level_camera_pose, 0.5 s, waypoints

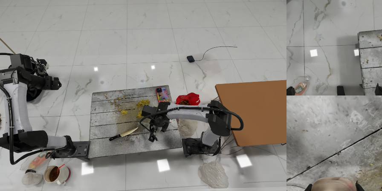R 93 890 296, 1 100 1, -89 1 45, 47. L -491 653 448, -1 89 46, 100 0 2, 92. Camera 956, 0 86 51, 100 0 0
R523723324501600501411501545047 L377663362499589546600500502092

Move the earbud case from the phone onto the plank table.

R523728318502600499400502506041
